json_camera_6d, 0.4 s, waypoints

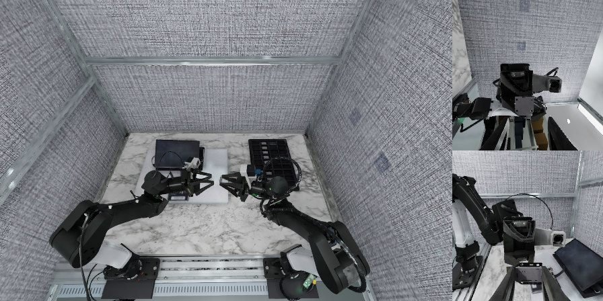R -7 108 702, -97 -23 -1, 17 -75 64, 28. L -60 107 710, 98 -16 -8, -16 -66 -73, 41. Camera 902, 0 -63 -78
{"right": {"position": [-0.007, 0.108, 0.702], "rotation": [0.159, -0.616, -0.771, 0.172, -0.752, 0.636], "gripper": 0.028}, "left": {"position": [-0.060, 0.107, 0.710], "rotation": [-0.062, -0.734, 0.676, -0.165, -0.660, -0.733], "gripper": 0.041}}

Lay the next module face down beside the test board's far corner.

{"right": {"position": [-0.007, 0.108, 0.702], "rotation": [0.159, -0.616, -0.771, 0.171, -0.752, 0.636], "gripper": 0.023}, "left": {"position": [-0.030, 0.107, 0.710], "rotation": [-0.080, -0.724, 0.685, -0.157, -0.670, -0.726], "gripper": 0.040}}
